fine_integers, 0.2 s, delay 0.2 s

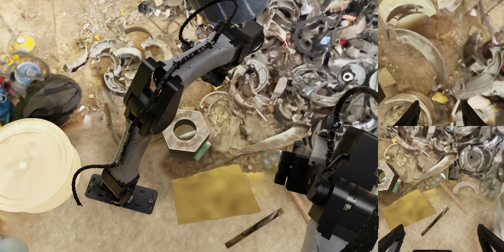R 272 -129 301, 41 20 -89, 42 -91 -1, 93. L 430 229 105, 10 38 -92, 97 18 18, 54. Camera -5 -50 928, 29 24 -93, 64 -77 0
27161,-12871,30080,-28833,-6362,-6995,9320,42992,22927,10452,-18310,-22785,-5496,5434

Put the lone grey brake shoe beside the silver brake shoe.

27158,-12872,30081,-28833,-6362,-6993,9320,43798,23879,7737,-18211,-22707,-5803,5380
